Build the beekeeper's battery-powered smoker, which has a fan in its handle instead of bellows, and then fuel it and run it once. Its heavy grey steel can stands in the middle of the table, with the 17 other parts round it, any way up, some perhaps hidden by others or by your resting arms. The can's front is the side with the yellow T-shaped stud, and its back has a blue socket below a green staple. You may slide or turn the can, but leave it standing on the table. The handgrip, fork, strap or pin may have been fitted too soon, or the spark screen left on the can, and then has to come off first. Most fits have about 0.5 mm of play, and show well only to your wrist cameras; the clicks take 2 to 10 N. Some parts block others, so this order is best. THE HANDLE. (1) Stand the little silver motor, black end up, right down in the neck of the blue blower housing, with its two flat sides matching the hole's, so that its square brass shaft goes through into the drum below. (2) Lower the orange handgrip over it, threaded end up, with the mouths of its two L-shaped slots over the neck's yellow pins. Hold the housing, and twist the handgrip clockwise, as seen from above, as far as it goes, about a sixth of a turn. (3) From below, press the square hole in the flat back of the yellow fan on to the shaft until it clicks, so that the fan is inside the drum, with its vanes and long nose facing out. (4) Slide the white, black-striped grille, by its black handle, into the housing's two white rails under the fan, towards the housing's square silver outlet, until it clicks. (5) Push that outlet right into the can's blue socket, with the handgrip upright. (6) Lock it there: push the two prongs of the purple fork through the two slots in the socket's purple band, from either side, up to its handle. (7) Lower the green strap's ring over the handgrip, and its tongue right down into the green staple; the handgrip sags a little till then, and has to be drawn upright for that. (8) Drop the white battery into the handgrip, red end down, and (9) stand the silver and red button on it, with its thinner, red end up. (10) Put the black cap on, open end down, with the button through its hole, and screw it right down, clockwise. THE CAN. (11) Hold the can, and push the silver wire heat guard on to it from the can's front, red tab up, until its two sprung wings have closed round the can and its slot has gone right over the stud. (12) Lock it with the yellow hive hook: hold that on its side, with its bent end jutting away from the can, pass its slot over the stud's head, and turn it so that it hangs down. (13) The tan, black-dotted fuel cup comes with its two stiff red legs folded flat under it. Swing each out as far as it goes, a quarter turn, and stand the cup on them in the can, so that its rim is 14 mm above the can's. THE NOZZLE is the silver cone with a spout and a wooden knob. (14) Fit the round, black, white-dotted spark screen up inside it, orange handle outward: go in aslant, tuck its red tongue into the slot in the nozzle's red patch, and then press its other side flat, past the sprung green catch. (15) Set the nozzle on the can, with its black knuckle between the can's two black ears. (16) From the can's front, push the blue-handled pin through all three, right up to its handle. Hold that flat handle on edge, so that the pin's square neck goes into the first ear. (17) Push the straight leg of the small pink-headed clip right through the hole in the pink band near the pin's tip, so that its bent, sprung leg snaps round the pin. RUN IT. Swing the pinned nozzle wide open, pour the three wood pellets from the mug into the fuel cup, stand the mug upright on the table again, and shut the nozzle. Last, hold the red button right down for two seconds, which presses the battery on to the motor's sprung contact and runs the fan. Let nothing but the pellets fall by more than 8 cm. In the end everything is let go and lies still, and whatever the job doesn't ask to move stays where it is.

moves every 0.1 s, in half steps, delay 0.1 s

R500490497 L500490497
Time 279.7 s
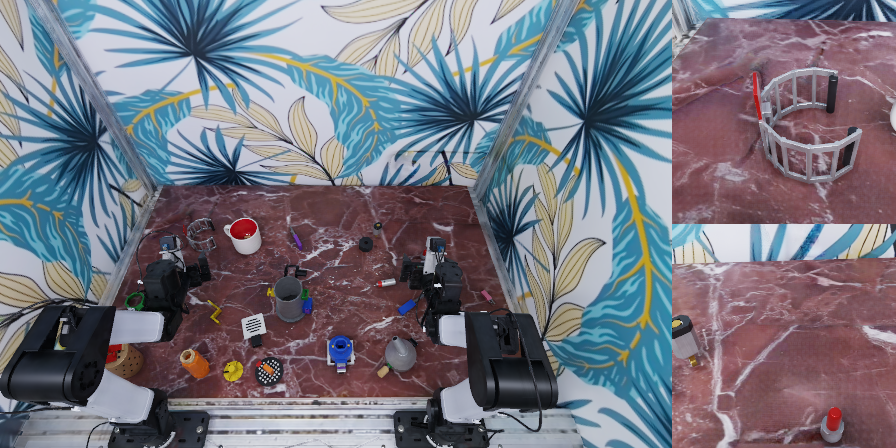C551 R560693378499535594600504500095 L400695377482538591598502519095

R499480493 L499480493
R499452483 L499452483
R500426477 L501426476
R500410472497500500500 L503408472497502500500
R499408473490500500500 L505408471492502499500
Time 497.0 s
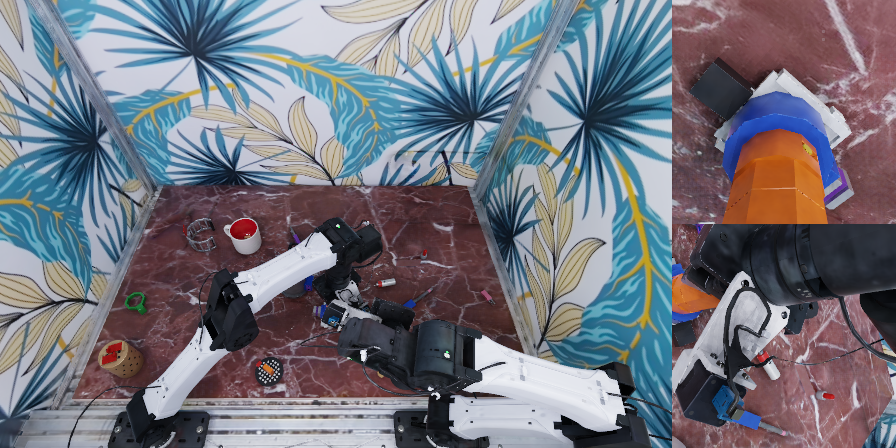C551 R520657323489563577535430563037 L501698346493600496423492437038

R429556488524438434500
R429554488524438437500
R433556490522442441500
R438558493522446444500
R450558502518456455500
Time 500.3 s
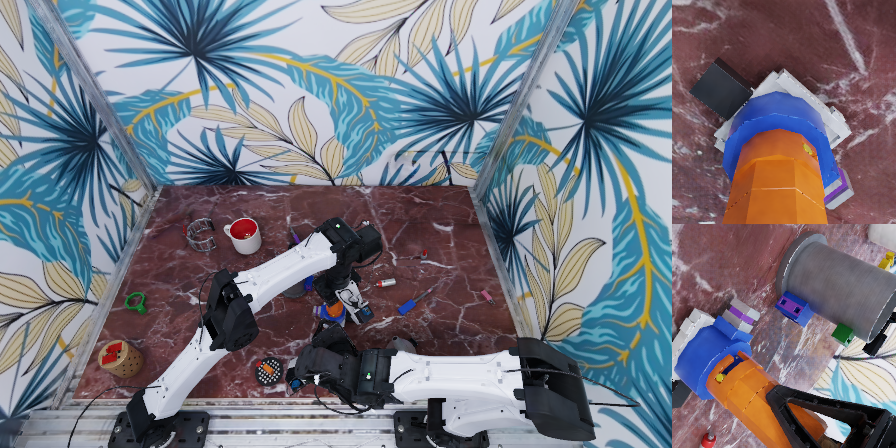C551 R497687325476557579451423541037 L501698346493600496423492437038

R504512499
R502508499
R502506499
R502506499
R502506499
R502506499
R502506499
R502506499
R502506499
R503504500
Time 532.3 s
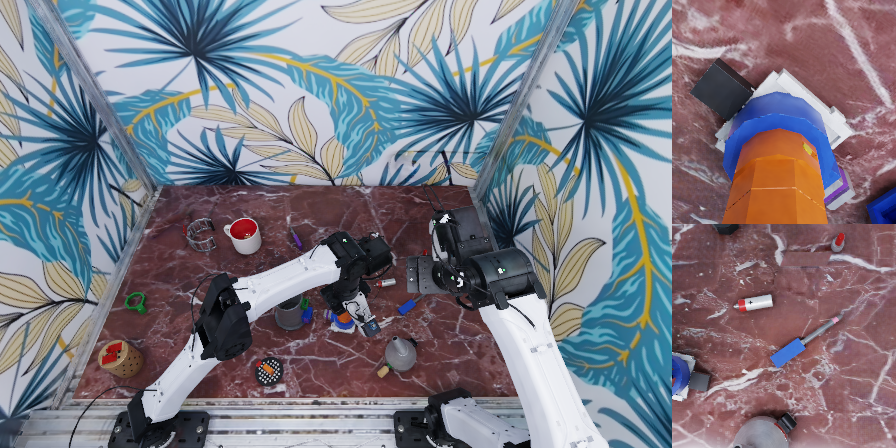C551 R550651339500587549600499500087 L507699342499600504417501444038

L480494475489500506490
L478494476489500506490
L478492476489502506490
L481492477489502506490
L481492477489500506490
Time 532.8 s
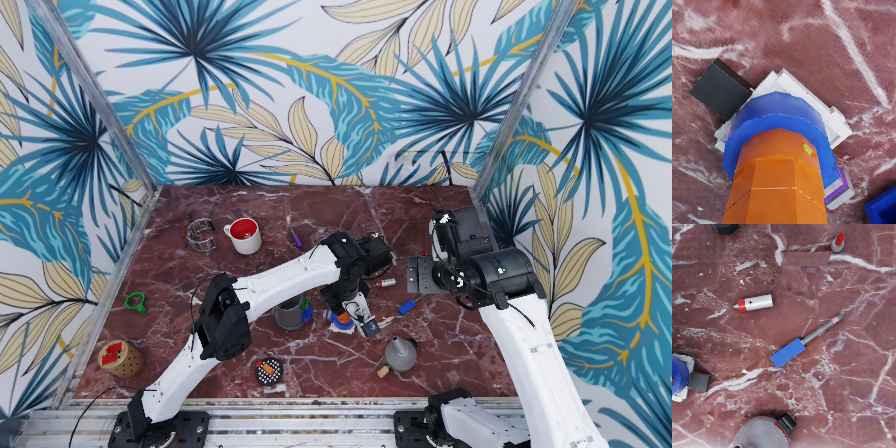C551 R550651339500587549600499500087 L507699342498600504417501444038

L481492477489500506490
L482492478489500506490
L482492478489502506490
L482492478491502505490
L484492480491500505490
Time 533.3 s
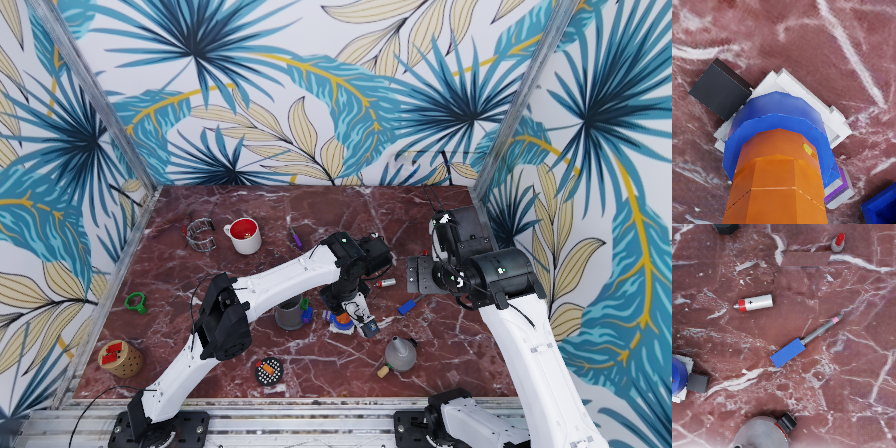C551 R550651339500587549600499500087 L507699342498600503417500444038

L484492480490500503490
L484492480491500505490
L484492480491500505490
L484492480491500505490
L484492480491500505490
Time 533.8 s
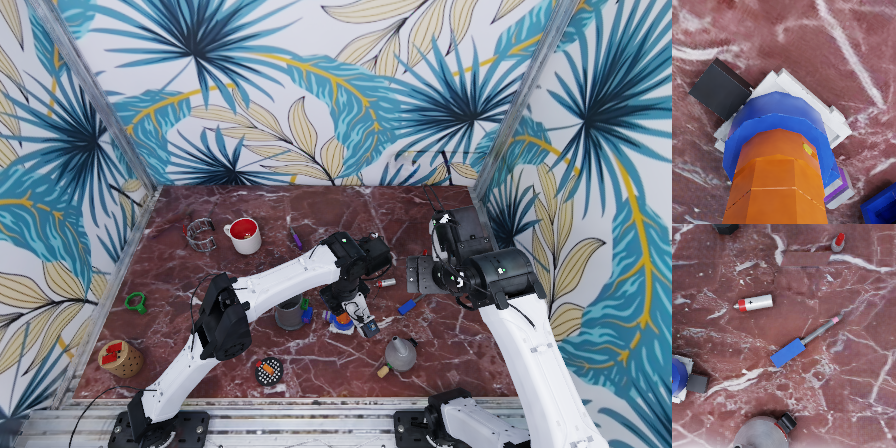C551 R550651339500587549600499500087 L507699342498600503417500444038

L484492480491502505490
L484492480491502505490
L484492480491500505490
L484492480491500505490
L484492480491500505490
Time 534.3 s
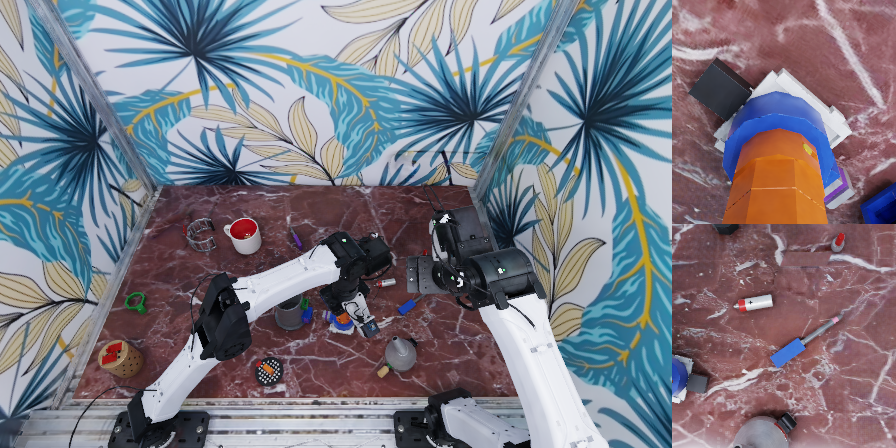C551 R550651339500587549600499500087 L507699342498600503417500444038

L484492480491502505490
L484492480491502505490
L485492481493500503490
L486492483493500503490
L487492484493500503490
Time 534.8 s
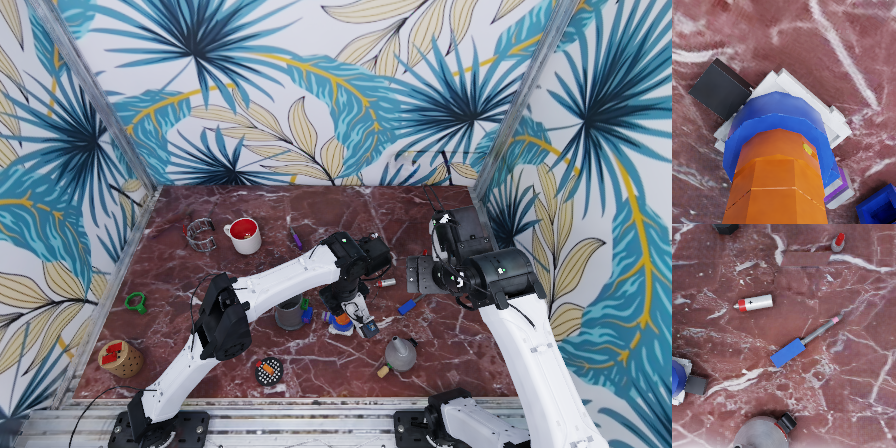C551 R550651339500587549600499500087 L506699341497600502417499444038

L487492484493500503490
L489492486494500502490
L489492486494500502490
L489492486494500502490
L489492486494500502490
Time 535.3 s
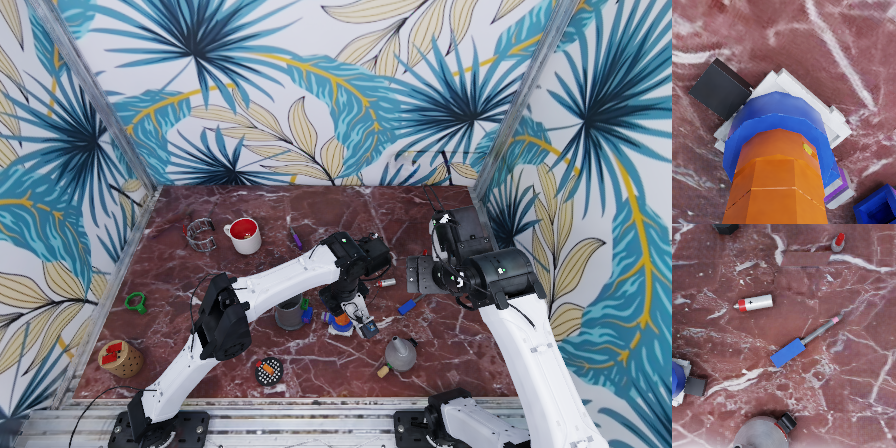C551 R550651339500587549600499500087 L506699341497600502417499444038

L489492486494500502490
L489492486494502502490
L490494488494502502490
L491496492
L492500493
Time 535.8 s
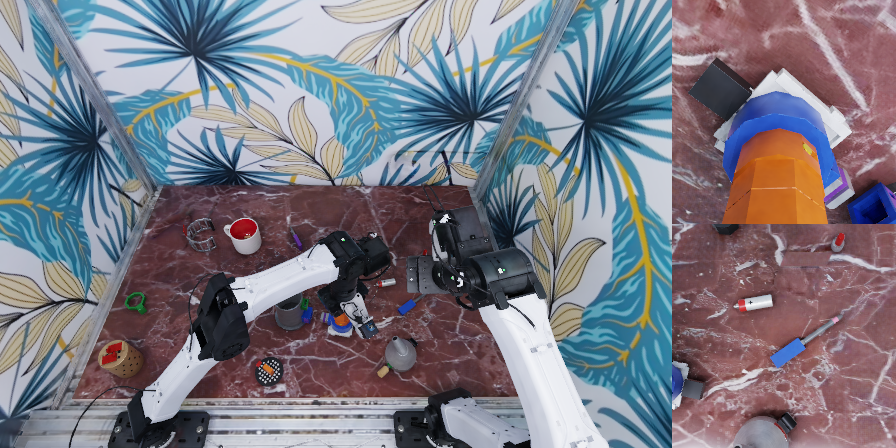C551 R550651339500587549600499500087 L506698340497600501417498444038

L493500495
L493500495
L493500495
L489500496
L483500498
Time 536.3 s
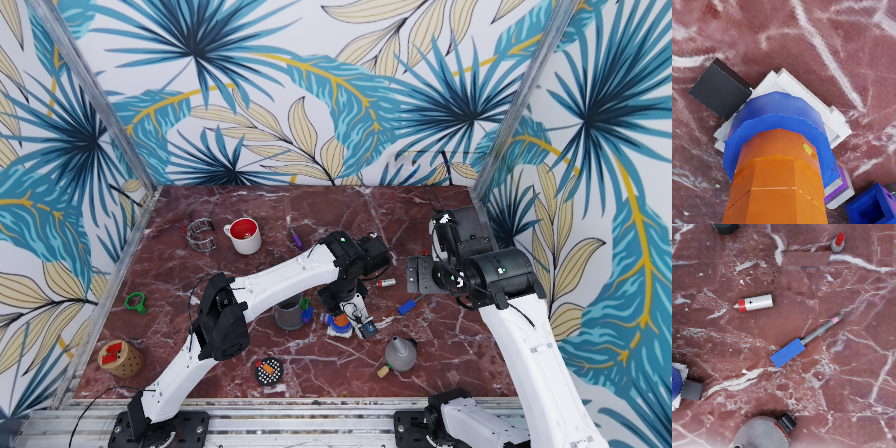C551 R550651339500587549600499500087 L505698340497600500417498444038

L483498498
L484498503
L487498503
L484500503
L490500503
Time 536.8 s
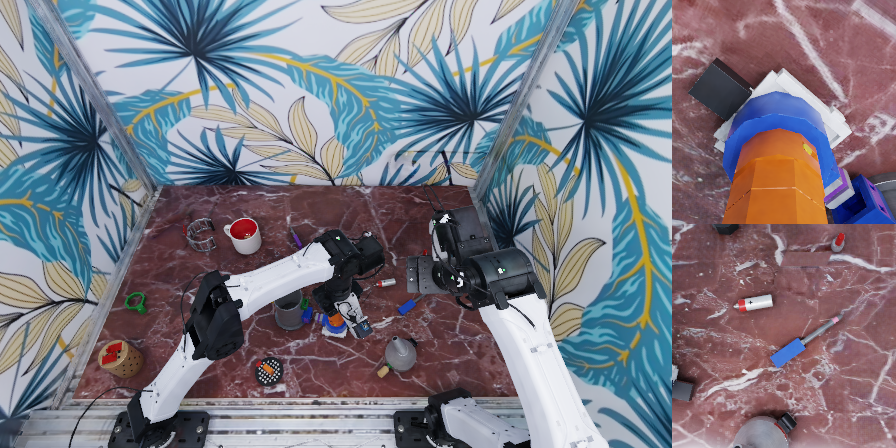C551 R550651339500587549600499500087 L502698340496600499418496444038

L496502501
hold
hold
hold
hold
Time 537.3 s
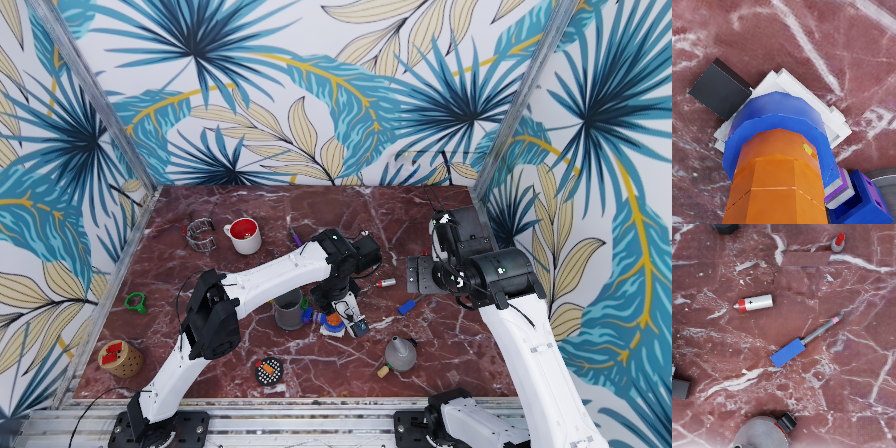C551 R550651339500587549600499500087 L501698340496600500418497444038

hold
hold
hold
L494498499
L488500502
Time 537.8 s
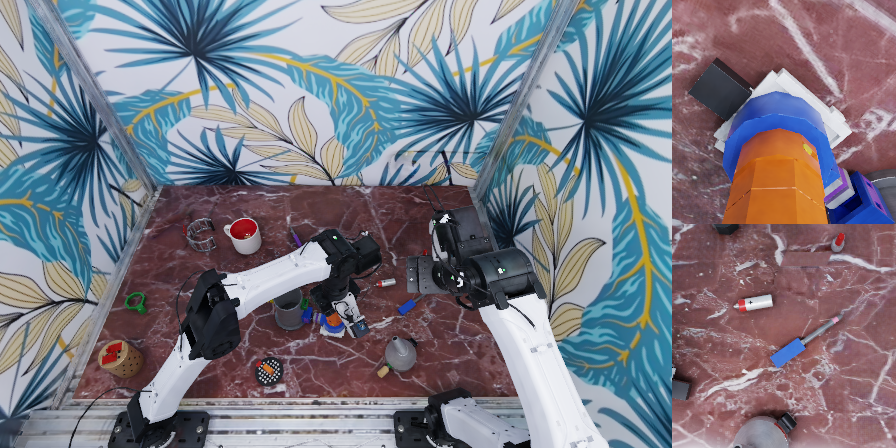C551 R550651339500587549600499500087 L501698340496600499417496444038

L491498502
L495498504
L499500506
hold
hold
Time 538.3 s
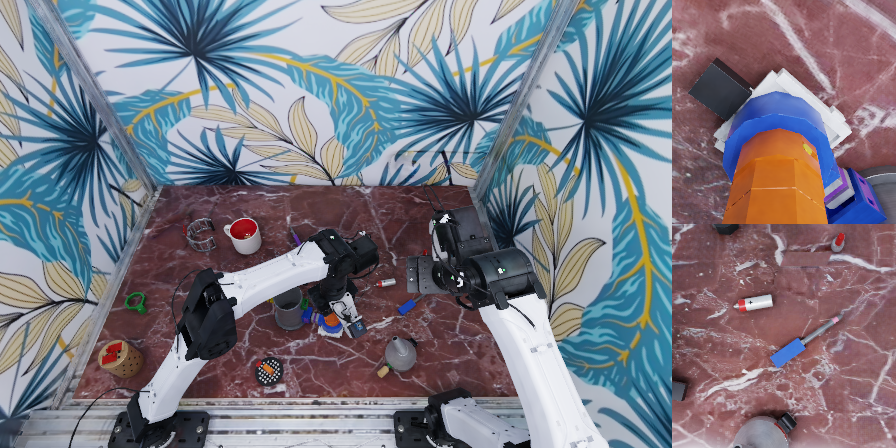C551 R550651339500587549600499500087 L500698340496600499417496444038

hold
hold
hold
hold
hold
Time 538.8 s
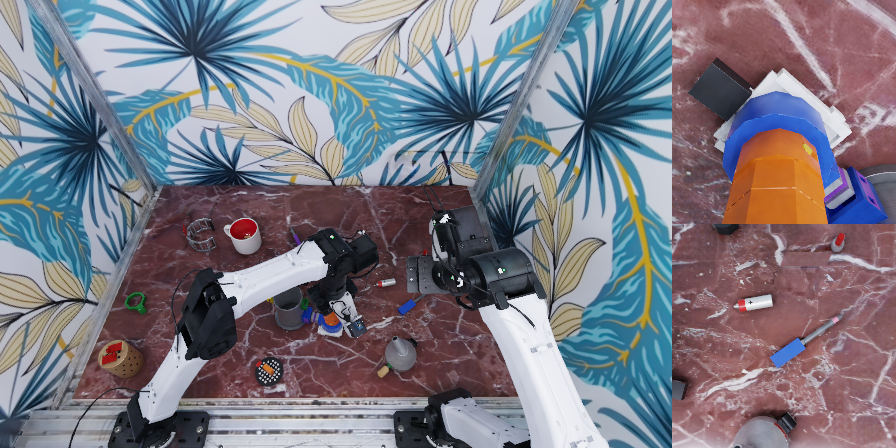C551 R550651339500587549600499500087 L500698340496600499417496444038

hold
hold
hold
hold
hold
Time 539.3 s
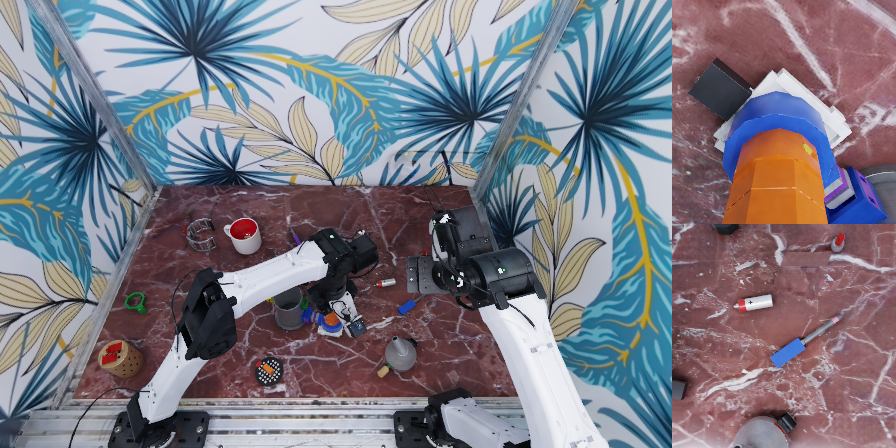C551 R550651339500587549600499500087 L499698340496600499417496444038

hold
hold
hold
hold
hold
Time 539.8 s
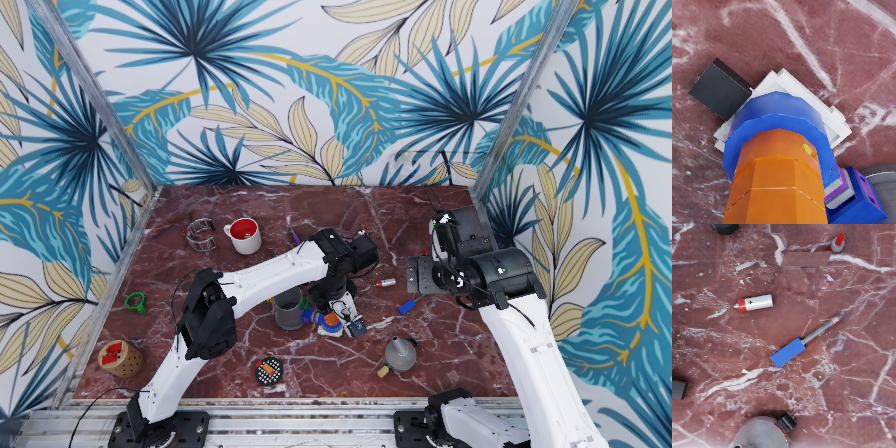C551 R550651339500587549600499500087 L499698340496600499417496444038

hold
hold
hold
hold
hold
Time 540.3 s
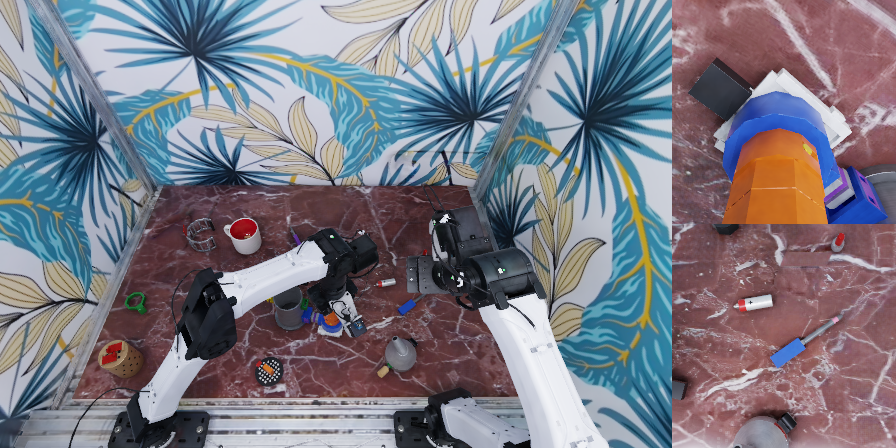C551 R550651339500587549600499500087 L499698340496600499417496444038

hold
hold
hold
hold
hold
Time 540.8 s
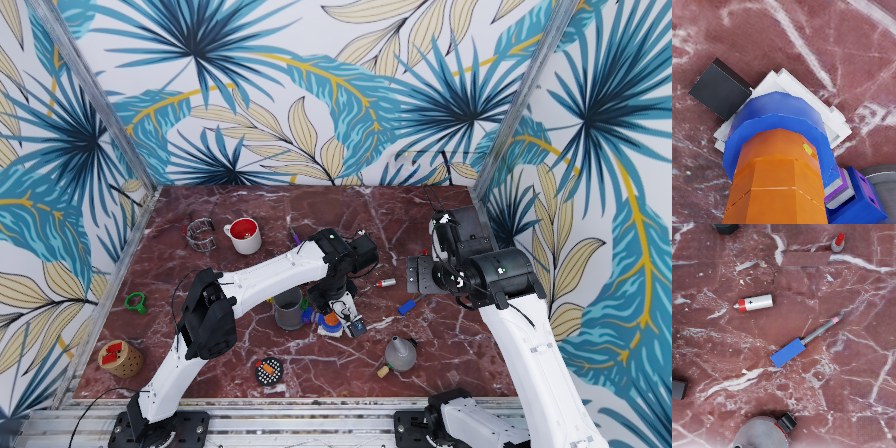C551 R550651339500587549600499500087 L499698340496600499417496444038

hold
hold
hold
hold
hold
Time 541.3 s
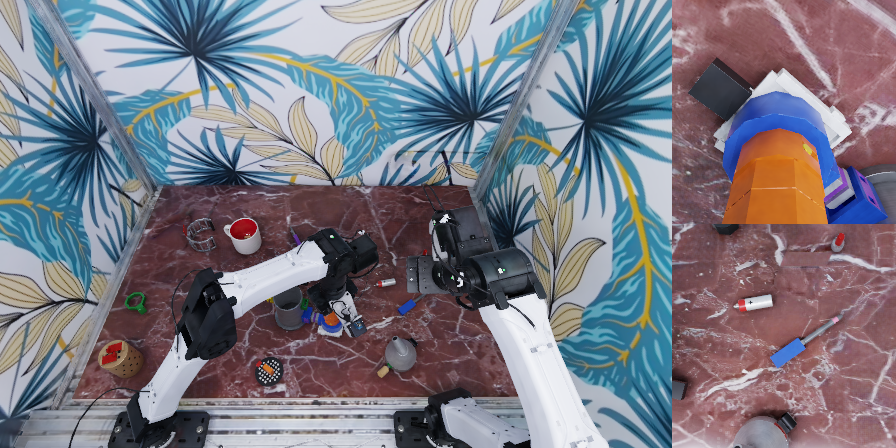C551 R550651339500587549600499500087 L500698340496600499417497444038

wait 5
L496500501
L488500502
L488500502
L490502500
L490498498
L492498496
L492498496
L491498495
L491498495
L491498495
L491496495
L491496495
L491496495
L491496495
L491496495
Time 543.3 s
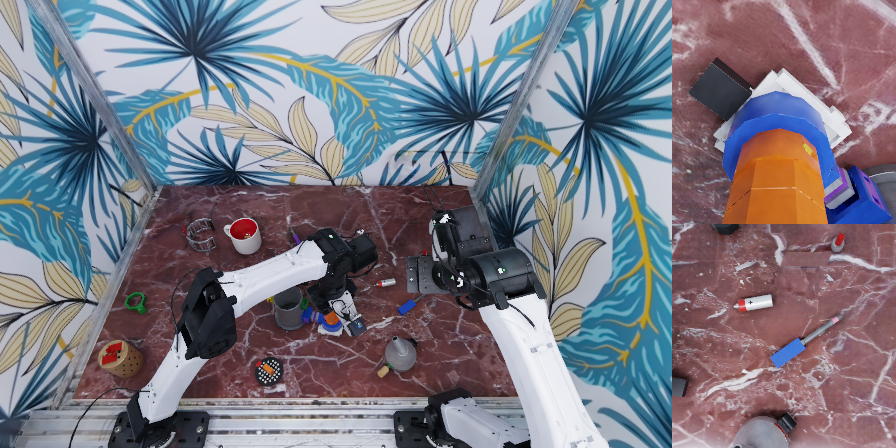C551 R550651339500587549600499500087 L499698341497600499417497444038

L489496496
L490496498
L492498499
L494500499
L493500498
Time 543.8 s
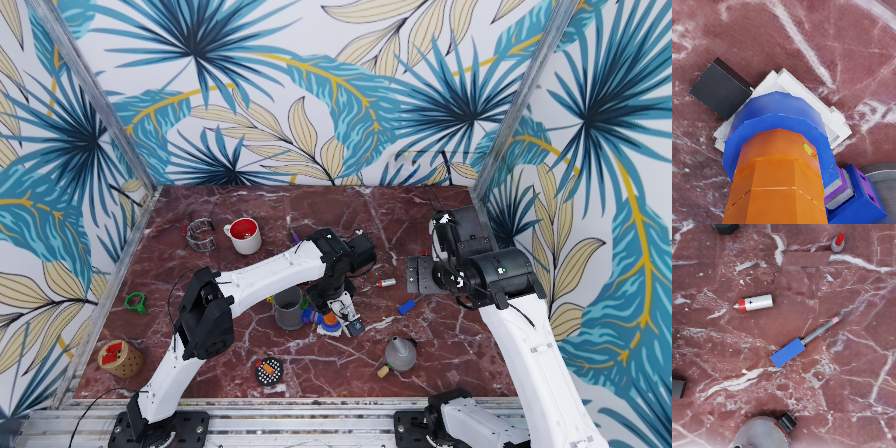C551 R550651339500587549600499500087 L499698341497600499417497444038

L493500498
L494500499
L494498499
L494498499
L494498499
L494500499
L494500499
L494500499
L497500500
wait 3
L493500501
L493500501
L493500501
L494500499
L496500498
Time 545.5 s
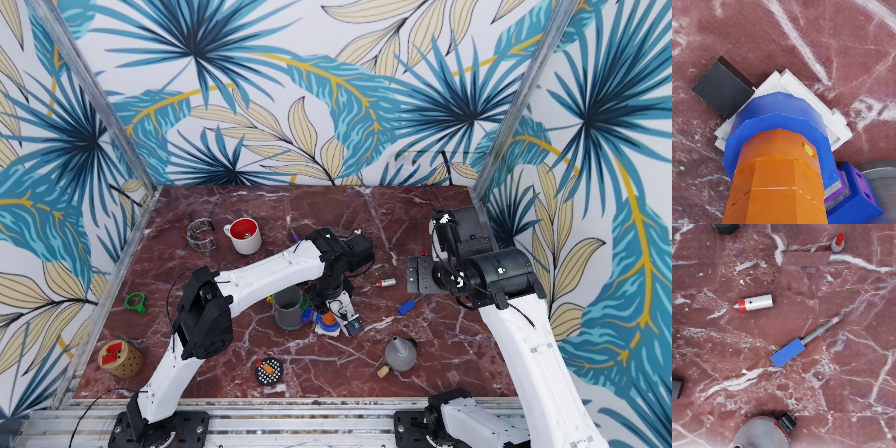C551 R550651339500587549600499500087 L498698341497600499417497444038

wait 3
L493498501
L488498502
L485498504
L483500504
L479502506
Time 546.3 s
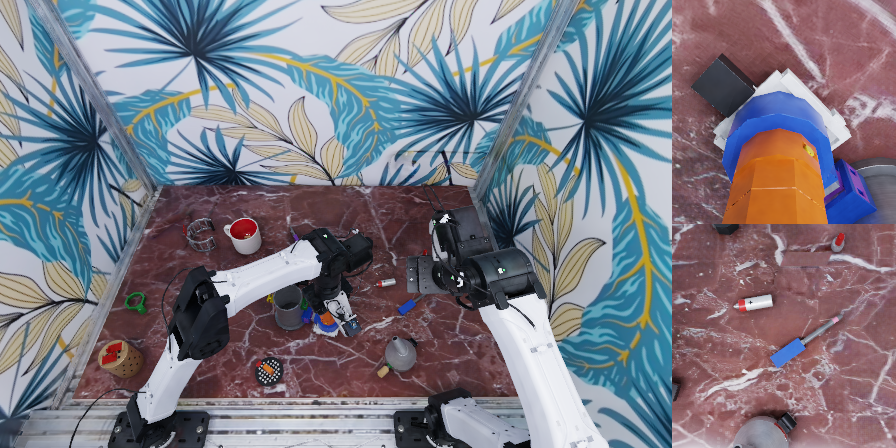C551 R550651339500587549600499500087 L497697341498600499417498444038

L477502506
L477502506
L480504504501500507490
L481504505502500509490
L481504505502500509490
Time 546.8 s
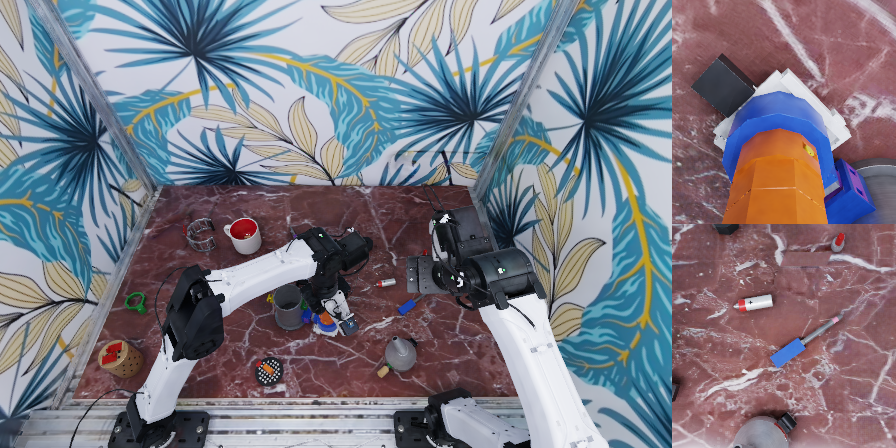C551 R550651339500587549600499500087 L496697341500600499417499445038

L481504505502500509490
L481504505502500509490
L481504505502500509490
L481504505502500509490
L481504505502500509490
L481504505501500507490
L483504504501498507490
L488502502
hold
L499500496
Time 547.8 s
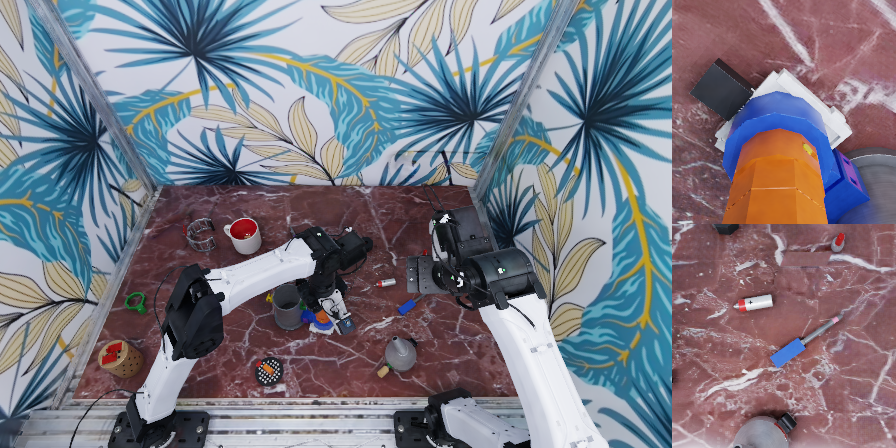C551 R550651339500587549600499500087 L494698342497600500417497445038

L499500496
L499500496
L499500496
L499500496
L499500496
L499500496
L499500496
hold
L499500496498500501515
L499500496498500501515
L500500497498500501512
L510504500
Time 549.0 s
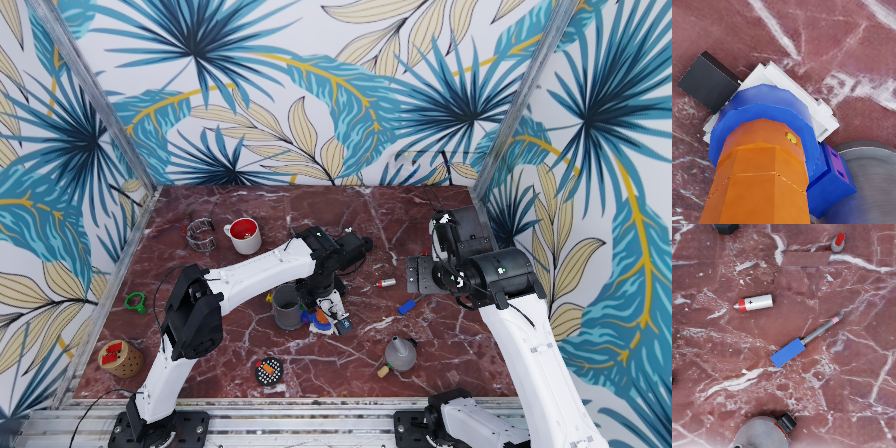C551 R550651339500587549600499500087 L492697341494600500417495445051

L516504500
L516506500
L516504500
L516504500
L516504500
L516506500
L516506500
L516506500
L516504500
L516504500
L514506501
L514506501
L514506501
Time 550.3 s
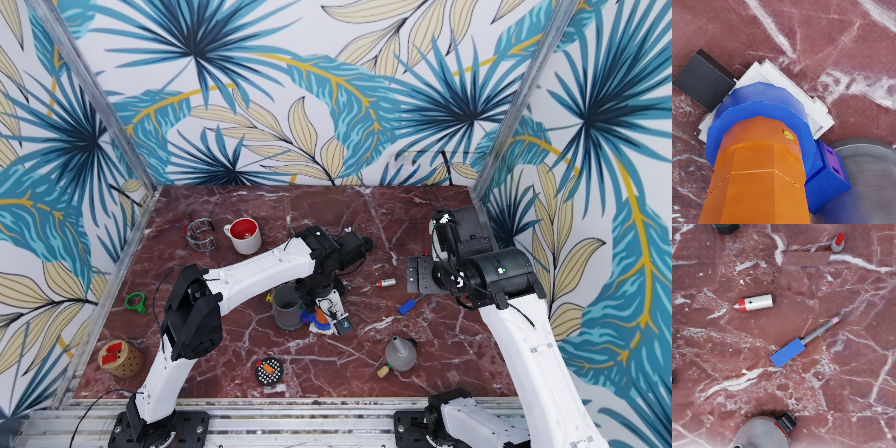C551 R550651339500587549600499500087 L492697341494600500417495445051

L514506501
L514506501
R488508507500498500460 L514498501
R477516516503496500460 L514490501
R450534540506492501460 L514466501501500492500
R428552561508490501477 L512448498504500489500
R405564582513486503487 L507420499509496480500
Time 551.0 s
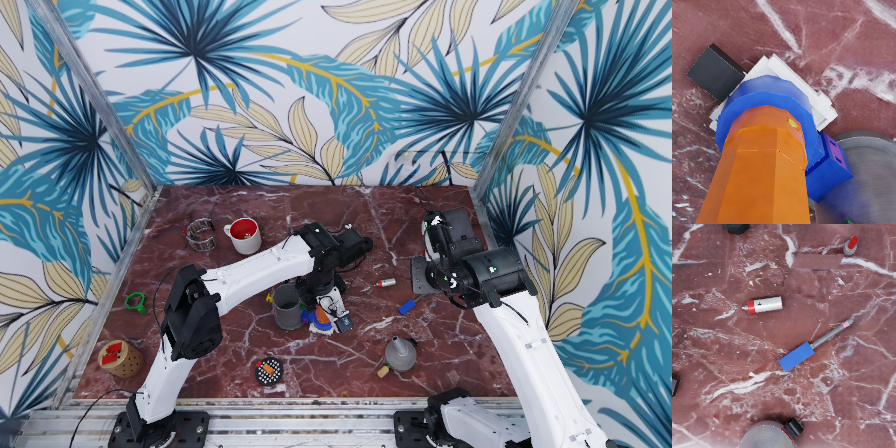C551 R546654341498587548600499505034 L492694342495600501417496445051

R393568597517486505500 L503394497516492469500
R388564606522486505500 L489384499521476462500
R383560610525486508500 L472394497519462459500
R382558611528484509500 L454432501513442462500
R379558611527484511500 L449462507507428464500
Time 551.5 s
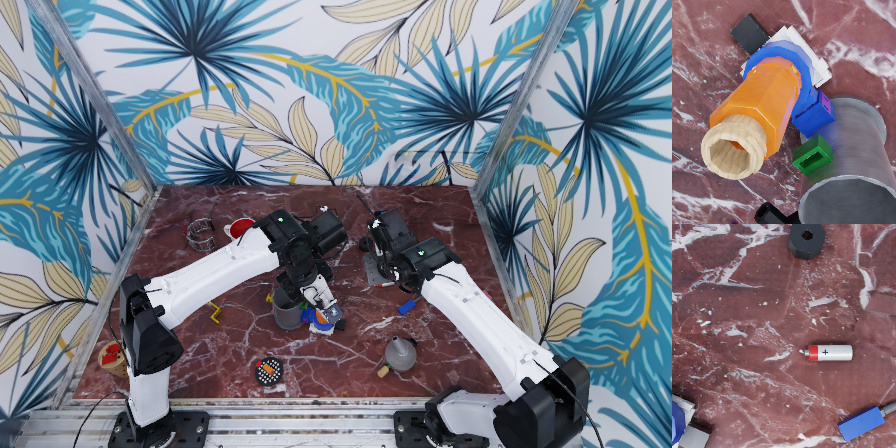C551 R525671356492586550598499518027 L486674340509599511425514436051

R378558609526482510500 L446478510504418463500
R373558608528480509500 L449476513504412463500
R374556605528478509500 L446472513505410462500
R371546607529478510500 L446468516507408461500
R372532609530478512500 L440470515507408461500
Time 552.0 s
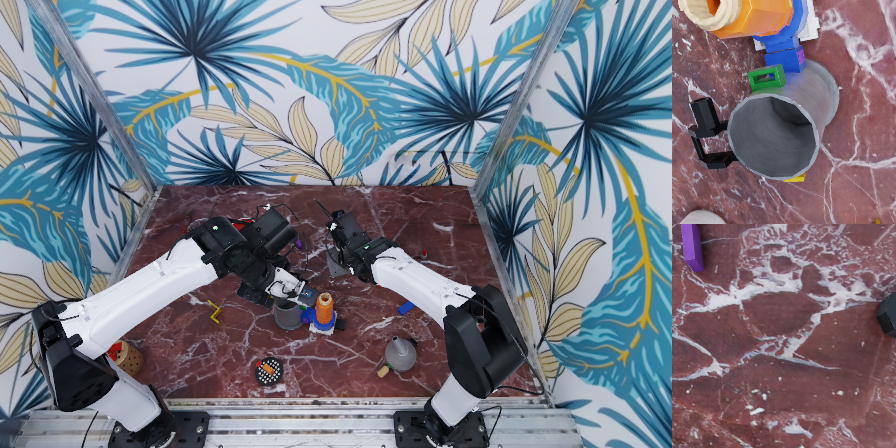C551 R504689374484583554596499529027 L468668338516597519469524408051

R373524603528478513500 L440470518507406464500
R387524586526478513500 L437470518507406464500
R399528572522480511500 L435472519505406465500
R421534551518484509500 L431474517505406465500
R436538539515486509500 L429474517506408467500
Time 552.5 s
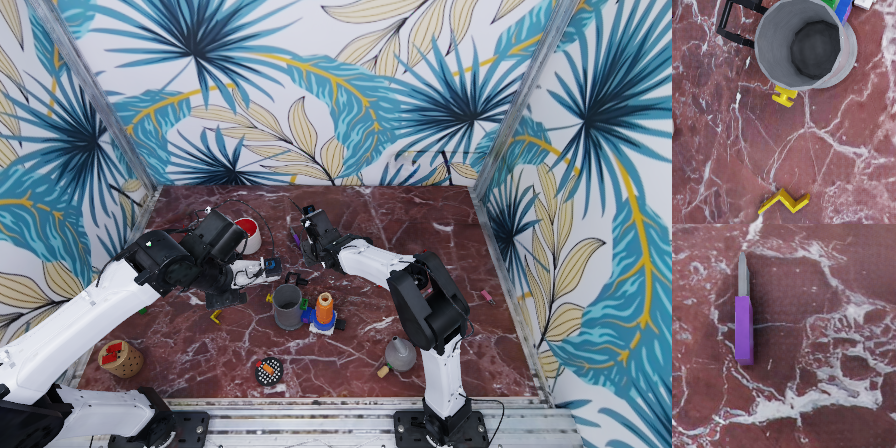C551 R485701390476576560592498539027 L451662336518593531529526408051

R453534525511490507500 L427474515505408468500
R464530522508492507500 L426476514503408469500
R467518519508494507500 L426478514503412469500
R468510521508494507500 L428480512503414472500
R471502518508496507500 L432482511504420473500
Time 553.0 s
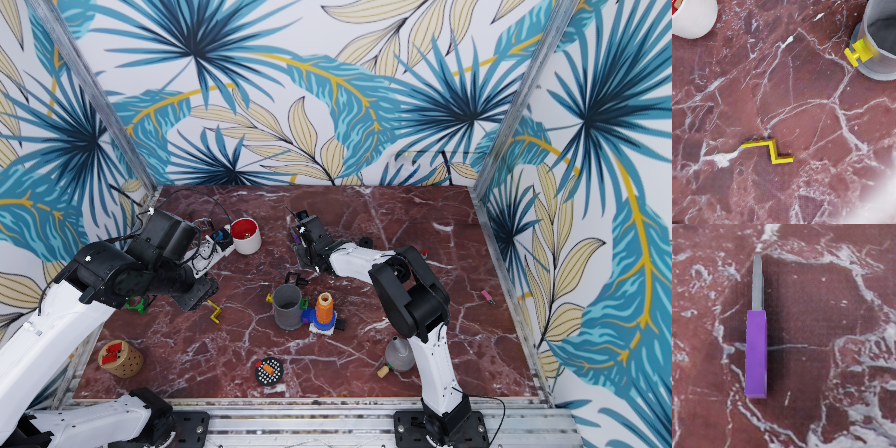C551 R481709394474574561591498542027 L434656336513590542578517440051

R474500516507496505500 L435482512504424476500
R479498512507496505500 L442480514505430478500
R479498509504496505500 L446476516506436479500
R481498505504496505500 L455472518509446480500
R482500507503496503500 L461472521512452483500
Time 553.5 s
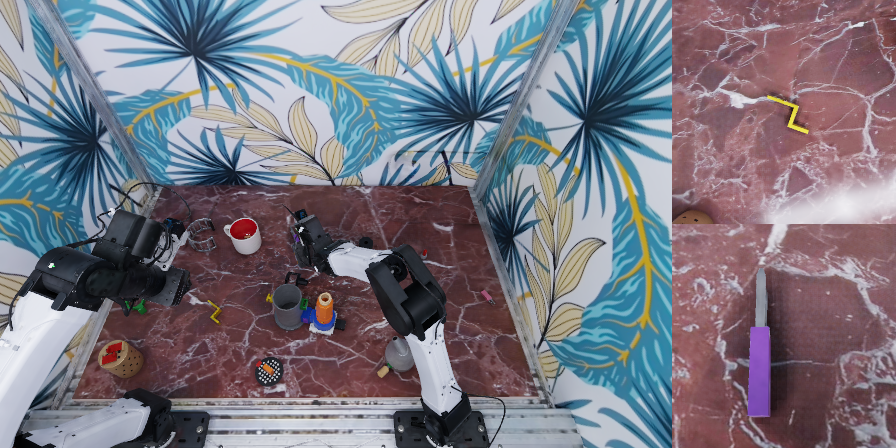C551 R480710396473573563591498542027 L422654334504591542597506478051

R484500505 L475476520511466486500
R483500504 L488478523511476488500
R484502503 L497482525511486491500
R486502501 L503482526512492493500
R486502501 L506486526512496496500
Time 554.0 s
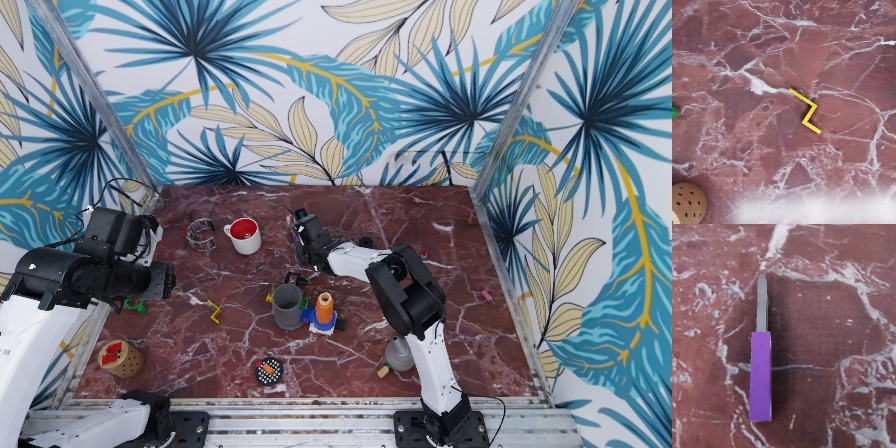C551 R480709396472573563591498542027 L415652333499591542600501501051

R486504501 L507486528512498496500
R486504501 L507486528512500496500
R486502501 L507486528513500497500
R486502501 L507486528513500497500
R486502501 L507484528513500497500
R486504501 L507484528513500497500
R486504501 L507486528513500497500
R487502503 L507486528513500497500
R487500503 L507486528513500497500
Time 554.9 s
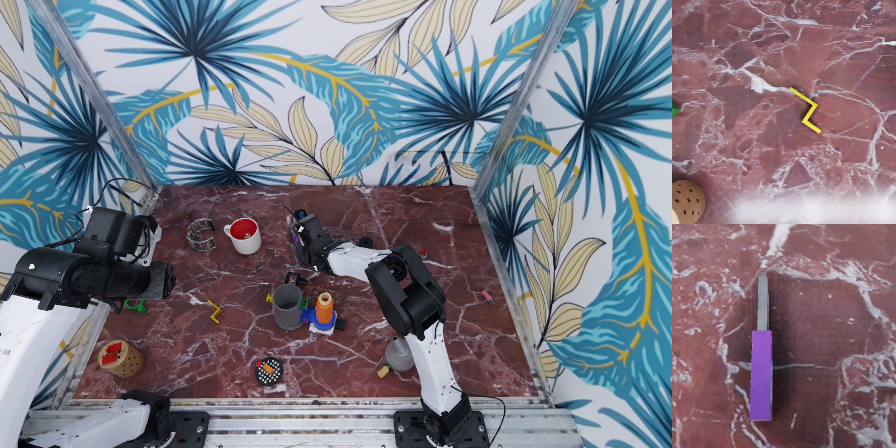C551 R479710396472573563591498542027 L415652333499591542600500502051

R487500503 L507486528513500497500
R487500503 L507484528513500497500
R487500503 L507486528512500496500
R488500502 L506488523510500497500
R490498500 L506488521509500498500
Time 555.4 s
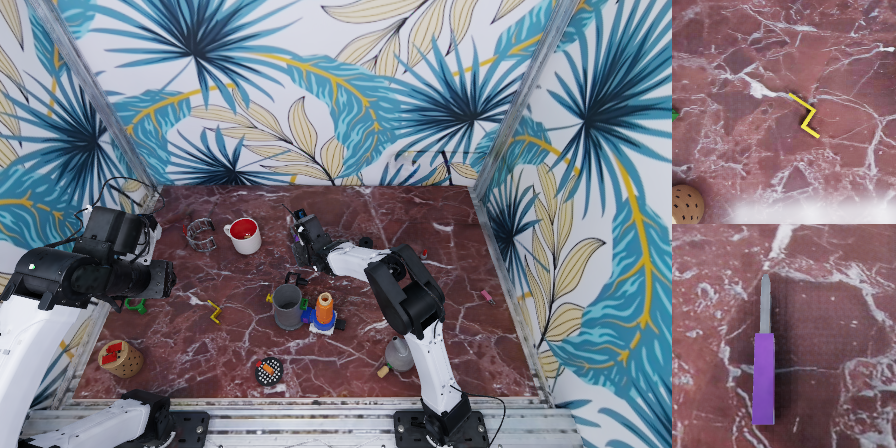C551 R479710396472573563591499542027 L415652334499590543600500502051

R493498501 L505490519509500498500
R494498499 L505490519509500498500
R494498499 L505490519509500498500
R496500498 L505490519509500498500
R496500498 L505490519509500498500
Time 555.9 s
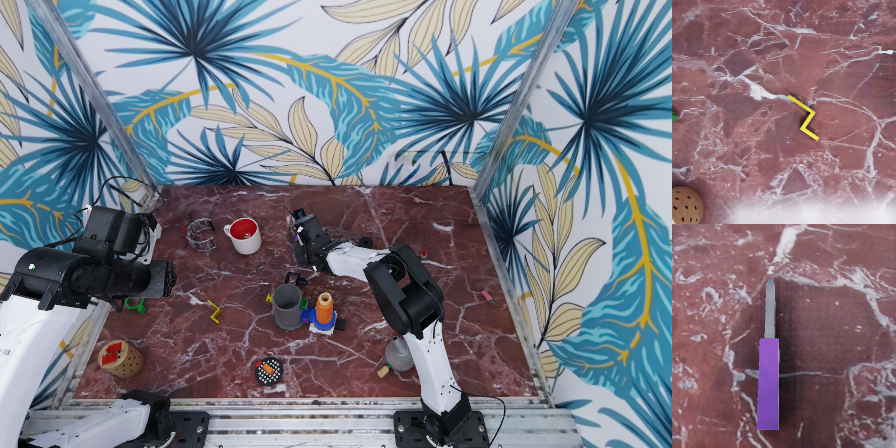C551 R478710397471572563590499543027 L415651334499590544600500503051

L505490519509502498500
L505490519509502498500
L505490516507502499500
L505492516506502498500
L505492516506502498500
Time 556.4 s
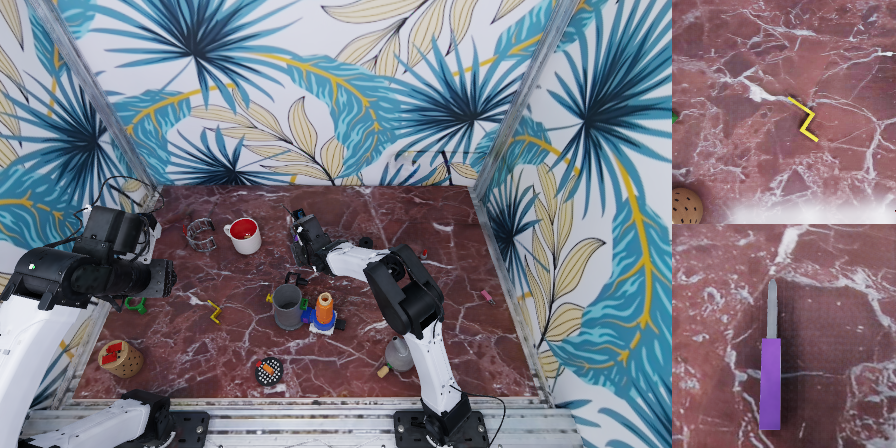C551 R478710396471572563590499543027 L415651334499590544600499503051

L505492516506502498500
L505492516506502498500
L505492516506502498500
L504492515506500498500
L503496513
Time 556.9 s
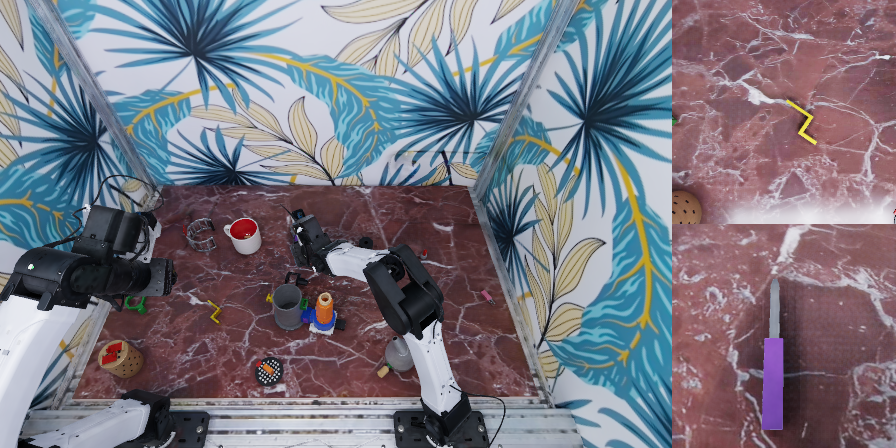C551 R478710396471572563590499543027 L415651335500589545600499502051

L502498509
L502500506
L501500504
L501500504
L501500504
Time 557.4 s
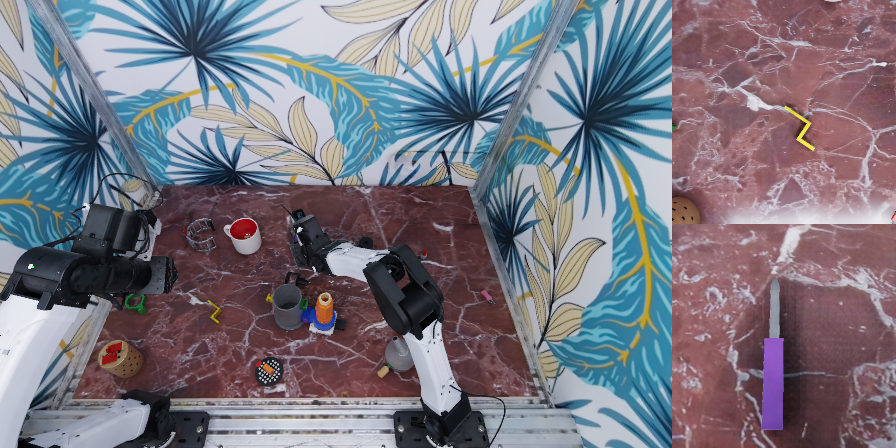C551 R478710396471572563590499543027 L416650336500588547600498502051

L501500504
L501500504
hold
hold
hold
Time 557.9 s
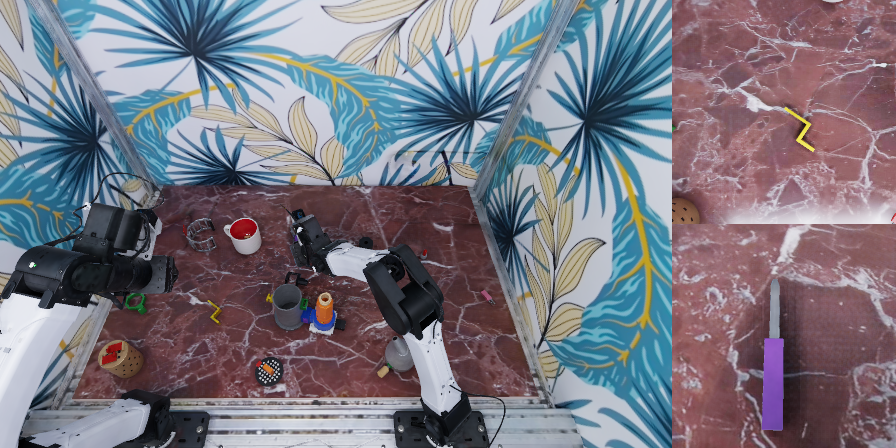C551 R478710396471572563590499543027 L416650336500588547600498502051

hold
hold
R495504504
R488512507
R487518513
R489522514
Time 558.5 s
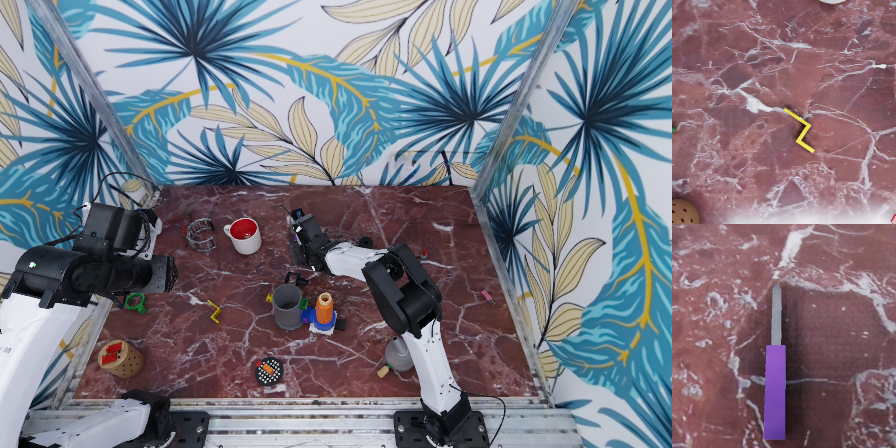C551 R477710397470572563590499543027 L416650336500588547600498502051

R493516508
R496512508
R498508510
R497508513
R497512513
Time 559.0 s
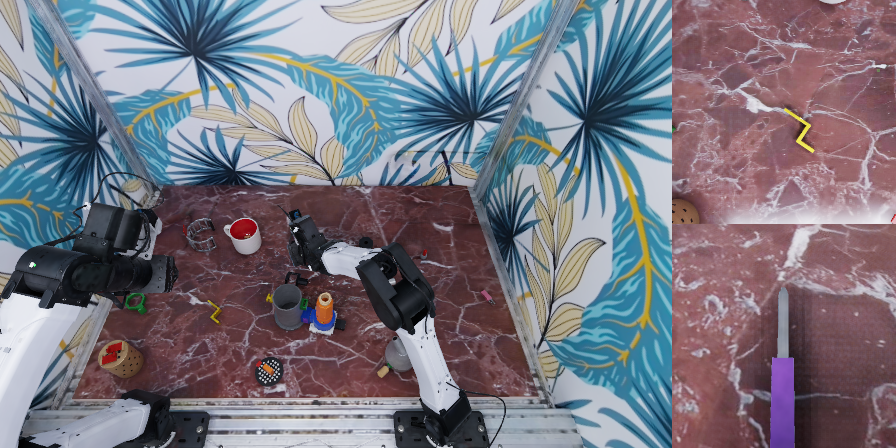C551 R475713399470572563590499544027 L416650336500588547600498502052

R497514513
R499516514
R500510510
R505506506
R507502505
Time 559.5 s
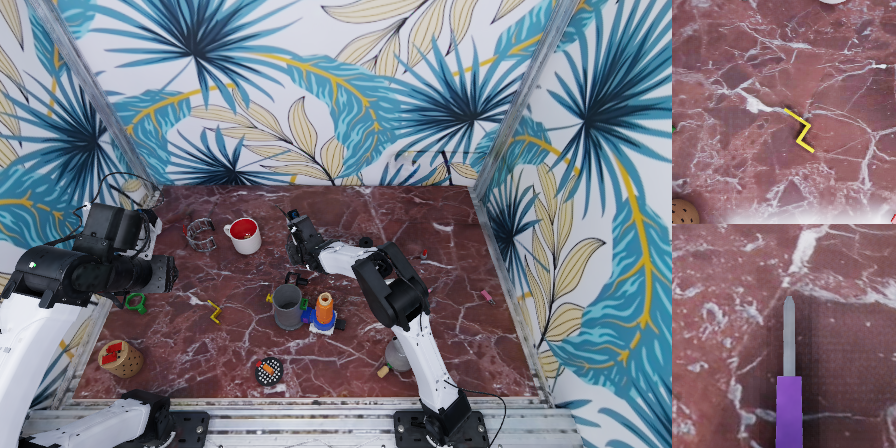C551 R473716401470572563590499544027 L416650336500588547600498502052

R507500505
R505500503
R505500503
R508502504
R508500504
R507500502
R507502502
R507502502
R508502504
R508502504
R508502504
R508502504
R509502505
R507500502
R504502502
R504500502
R505500503
R506502501
R504500502
R505500503
R504500502
R506502501
R505500503
R505500503
R504500502
R504500502
R504506505
R503510510
R502510509
R503506507
R507502505
R507500505
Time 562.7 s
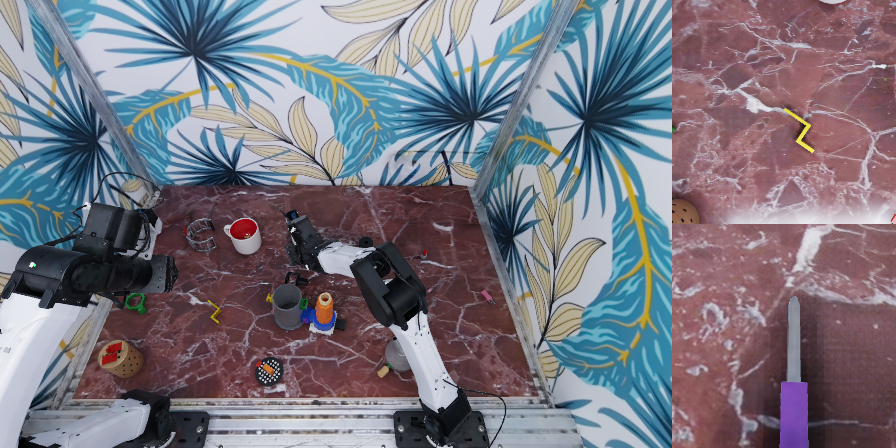C551 R473717402470572563590499544027 L416650336500588547600498502052

R507500505
R507500505
R507500505
R507500505
R505500506
R504500505
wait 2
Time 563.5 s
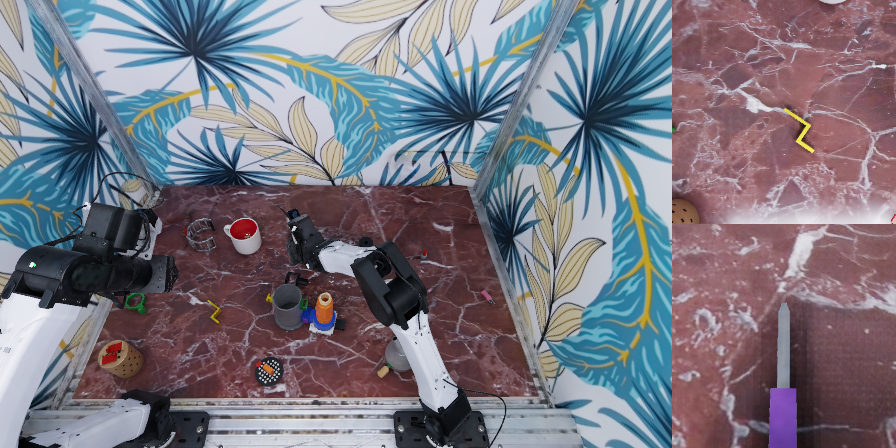C551 R473717403470572563590499544027 L416650336500588547600498502052

hold
hold
R500502497499500498473
R500502497499500498473
R500500497500500500490
R500500497500500500491
